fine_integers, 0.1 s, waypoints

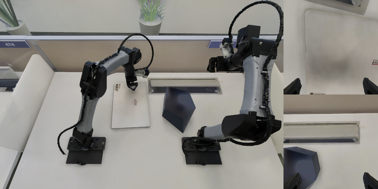R 280 -353 305, 45 0 -89, 0 -100 0, 93. L 366 73 64, -7 -8 -99, -98 -20 9, 93. Camera -179 8 831, 52 0 -86, 0 -100 0
28005,-35303,30463,30566,-28,7232,9320,36639,7276,6399,23543,-19095,-84,9320

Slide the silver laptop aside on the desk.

28000,-35295,30467,30568,-27,7233,9320,36681,8743,5948,21590,-20705,-2115,9320
